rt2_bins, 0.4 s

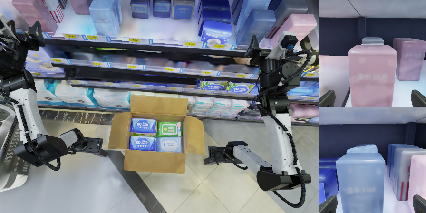R 342 -385 500, 98 -3 18, -3 -100 -1, 93. L 344 505 498, 98 0 18, 0 -100 1, 93. Camera -149 -21 966, 39 1 -92, 7 -100 2

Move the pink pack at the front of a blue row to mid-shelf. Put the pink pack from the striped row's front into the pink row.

0 126 82 127 128 127 128 1 128 128 128 128 128 128 1
